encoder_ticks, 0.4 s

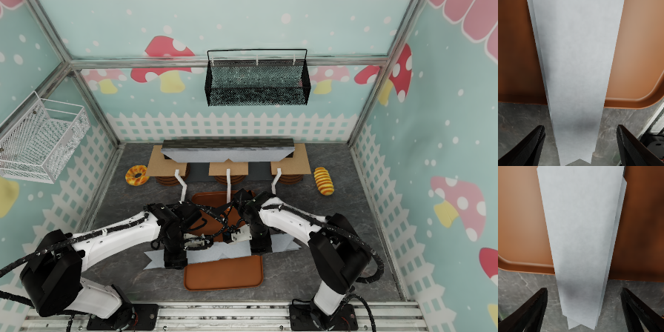R joints 41 97 65 -58 1 -57, 221 -110 59, 1 -1 -100, 99 15 1, 78. L joints -41 86 53 -58 -1 42, 177 153 54, -1 3 -100, -99 -14 1, 78. Camera -119 -75 894, 63 0 -78, 0 -100 0
2519,3146,2791,1392,2056,1398,78,1576,3028,2652,1386,2040,2525,78

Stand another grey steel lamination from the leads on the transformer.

2515,3159,2753,1436,2053,1400,78,1581,3040,2629,1432,2047,2526,78
